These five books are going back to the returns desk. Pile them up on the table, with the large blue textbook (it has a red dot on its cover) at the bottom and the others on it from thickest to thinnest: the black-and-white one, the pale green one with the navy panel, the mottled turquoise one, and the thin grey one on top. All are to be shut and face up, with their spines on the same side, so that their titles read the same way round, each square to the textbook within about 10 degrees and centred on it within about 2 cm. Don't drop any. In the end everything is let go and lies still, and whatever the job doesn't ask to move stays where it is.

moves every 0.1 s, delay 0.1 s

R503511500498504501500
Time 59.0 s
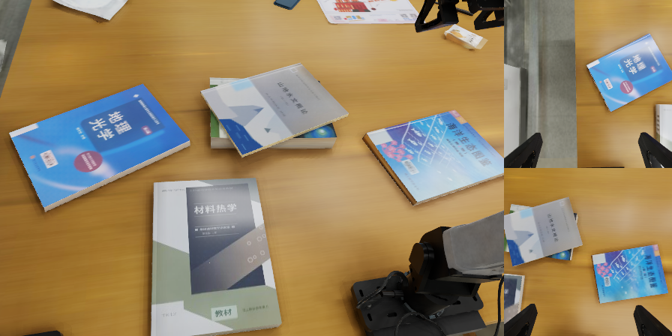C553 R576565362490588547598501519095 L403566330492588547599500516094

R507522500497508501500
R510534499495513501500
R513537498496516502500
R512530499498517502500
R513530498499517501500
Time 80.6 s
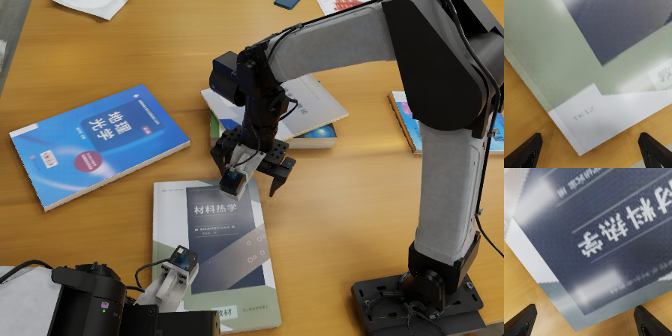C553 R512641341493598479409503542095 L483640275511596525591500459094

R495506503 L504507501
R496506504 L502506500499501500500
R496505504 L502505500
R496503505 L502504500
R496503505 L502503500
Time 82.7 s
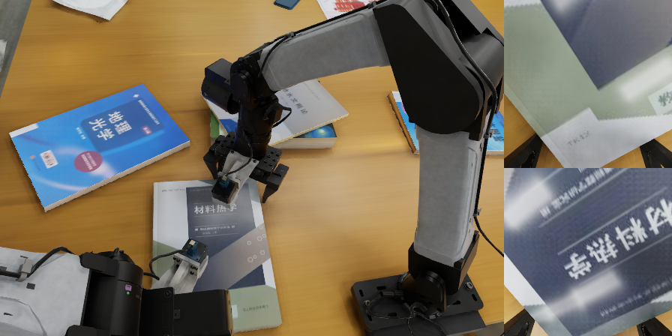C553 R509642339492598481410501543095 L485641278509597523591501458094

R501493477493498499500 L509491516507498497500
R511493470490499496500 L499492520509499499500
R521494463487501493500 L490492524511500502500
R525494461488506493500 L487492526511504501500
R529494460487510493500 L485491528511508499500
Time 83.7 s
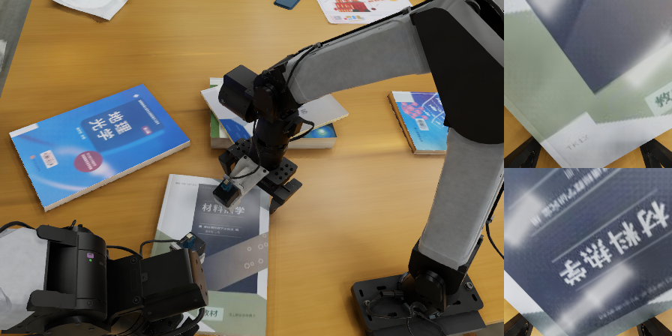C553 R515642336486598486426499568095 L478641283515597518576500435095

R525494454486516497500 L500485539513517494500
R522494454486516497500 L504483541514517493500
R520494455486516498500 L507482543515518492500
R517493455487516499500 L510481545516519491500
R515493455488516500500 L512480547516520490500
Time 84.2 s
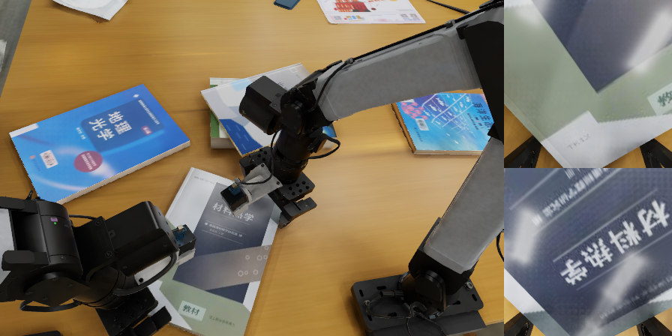C553 R522642330483598490446499584095 L472642288519597512558498418095

R512492456488516501500 L515479548517520490500
R508492457489516502500 L517478549517521489500
R504492459490516503500 L519478551517522489500
R501492462491516504500 L521478553517522489500
R498491464492516505500 L524478554517523489500
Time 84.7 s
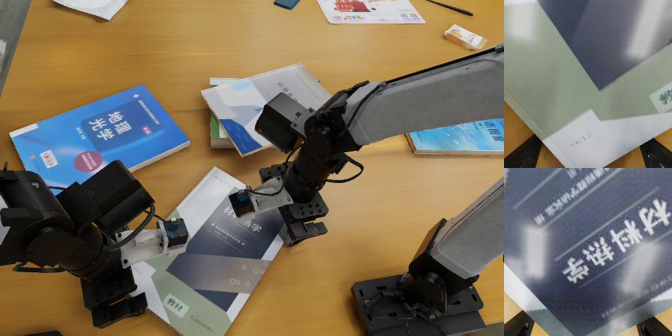C553 R527642322482598493470501595095 L467641295523597505535497406095

R495490467493516506500 L525478555517523488500
R491489468493516507500 L526479556517523488500
R488489470494517508500 L527479556517523487500
R484488472495517510500 L528480556517523487500
R482487474495515511500 L528481554517521487500
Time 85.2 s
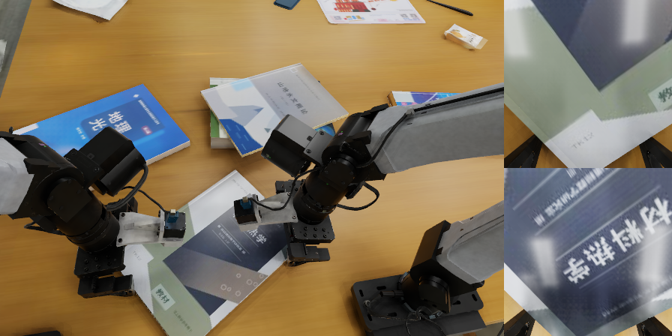C553 R530642314482598498495501600095 L465641302524597497508495400095

R480487479495512511500 L529481551517517487500
R477486483496510512500 L530481548516514487500
R476486485496508512500 L530482546516512487500
R475486485497508513500 L530482546515511487500
R474485487497506513500 L529482544515509487500
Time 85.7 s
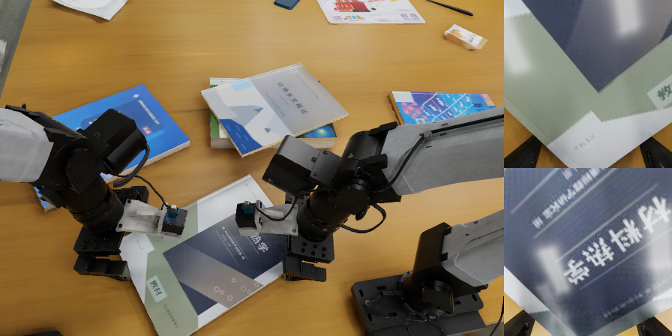C553 R530642309482598501512501599095 L466641307524597493489496401095

R473485488498505513500 L529483543514509487500
R472484489499505514500 L529484540513509487500
R472484491499503514500 L529483538512506487500
R472484493499500514500 L528484536512504487500
R472484496499498514500 L528484534512501487500
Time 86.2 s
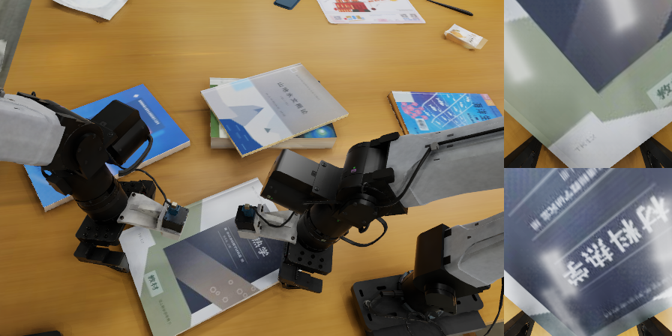C553 R530642306483599503522501597095 L466641310524597491479496402095

R472484497499497514500 L528484533512500487500
R472484497499496514500 L527484533512500487500
R473484497499496514500 L527484532512500487500
R473484497499496514500 L527484532512499487500
R473485498500496513500 L527484532512499488500
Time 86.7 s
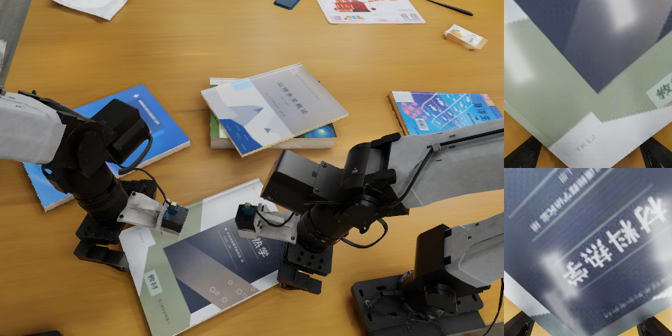C553 R530641305482598502523502597095 L466641310525596490478496403095

R473486499500496513500 L528484533512499488500
R473486500500496513500 L528484533512499488500
R473486500500496513500 L528484533512499488500
R487493501502497506500 L522484520510497490500
R501500503504498499500 L517485508507496492500
R501500503504498499500 L517485509507495492500
R508500501503498498500 L508488509506496493500
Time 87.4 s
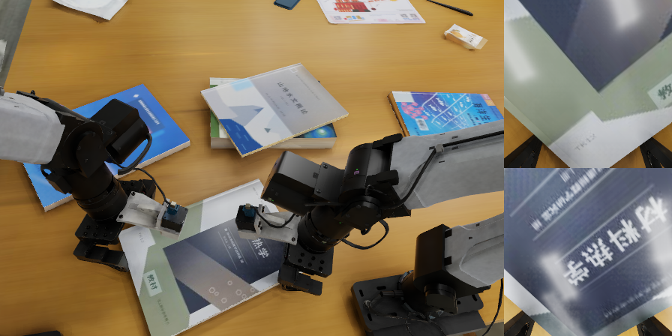C553 R530641305483598503523501597095 L466641310525597492479497402095

R515501499502499497500 L500491508504497495500
R519500497502499498500 L495492509503498496500
R521500496502499498500 L491493509502499496500
R520492498502499497500 L493484505502500497500
R517485500502500496500 L496476501501501497500
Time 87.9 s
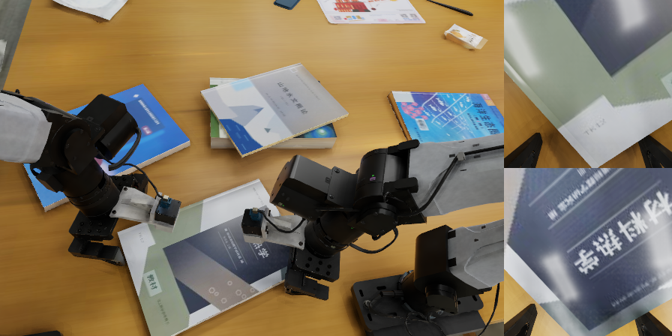C553 R532640303478597503520502598095 L462641313526597495483500401095

R515479503502500494500 L502470494500499498500
R512475505502501494500 L506467491500495499500
R508475515503504495500 L509473485499490501500
R507478524502507495500 L509480479498485502500
R507480535502510495500 L508486477498483503500
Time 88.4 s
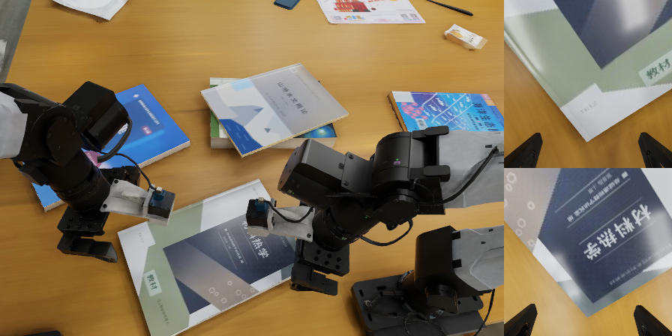C553 R531631304476597502522503598095 L463633309525597497488500401095

R506479541502512496500 L504490477498482503500
R506481537502510496500 L501494480498483502500
R510481537502509497500 L501495482498483502500
R512481537502509497500 L501496483499483501500
R514482535501509496500 L502496484499485501500
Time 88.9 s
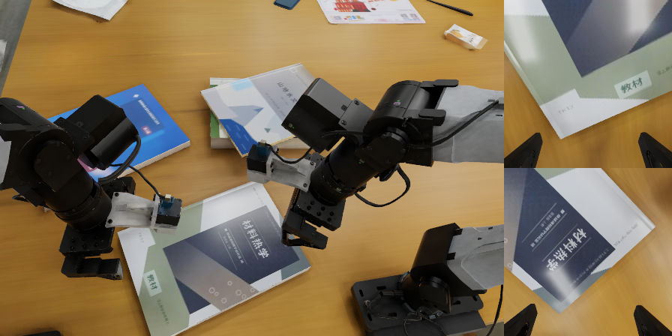C553 R529622319473596507537503593095 L464631302521598500505499400095

R516480535501509496500 L501497484500485501500
R519478534501508496500 L501497485500484500500
R521477533501509497500 L501498485500484500500
R524476532501509497500 L501497487501484499500
R526477530501509496500 L501495488501484499500
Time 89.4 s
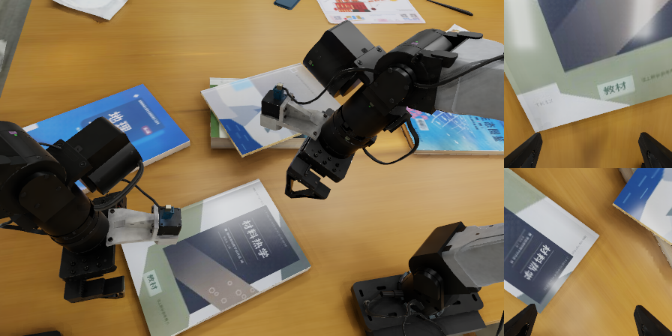C553 R532613334470595513549503587095 L464632296519598503521499402095

R527478529500508496500 L501495488501484499500
R530478527500508496500 L500494488501484499500
R532478526500509496500 L499496487501484499500
R533478524500509496500 L498496487501484499500
R531481520499507496500 L498497489501485498500
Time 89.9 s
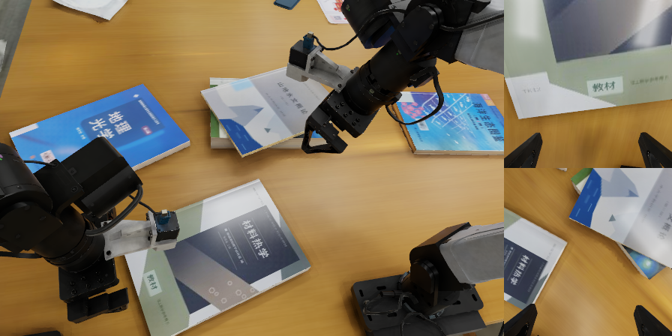C553 R540602347470593521560502580095 L464631291518598507536500407095

R529484516499506496500 L499497491501487498500
R523492507498504495500 L499505495501490498500
R516498500497502495500 L500511497501493499500
R512502497497501495500 L501515499501496498500
R511502497497501495500 L505513502501498497500
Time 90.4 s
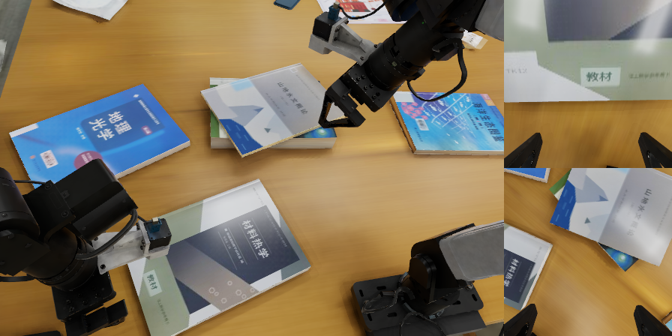C553 R545598351470593523564501577095 L462635288516598507545499411095

R511502498497502495500 L507507503502498497500
R511502499498502495500 L509504505502499497500
R510501500498502495500 L510503505502499496500
R508501500500501496500 L509505504502499497500
R507500501500501497500 L509506503502499497500
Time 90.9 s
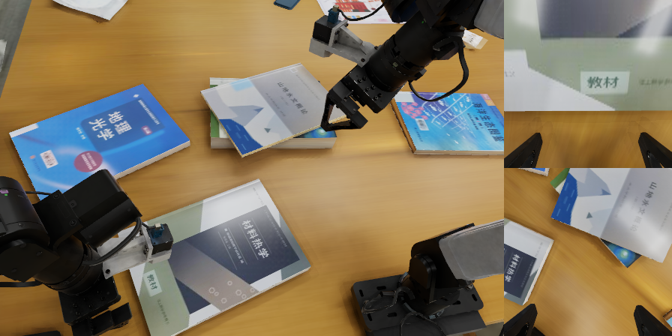C553 R546598350473594521564502577095 L463639289516598508546499411095

R504501501 L509506503501499497500
R502500501 L509504504501499497500
L508501503502499497500
L507498502502499497500
L506498501501499497500
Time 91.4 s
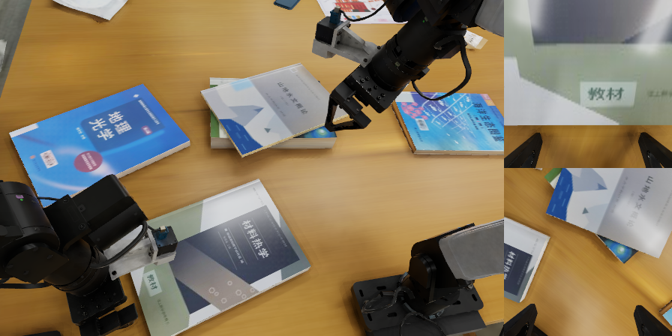C553 R547598351475594521564500577095 L464641289517598508546499411095

L505497501
L504497501
L504498500
L503498500
L503498501
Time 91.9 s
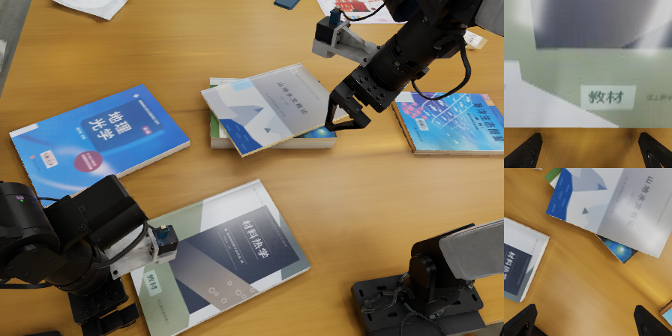C553 R547598351475594521564500577095 L465641289518598509547499412095

L501498501
hold
hold
hold
hold
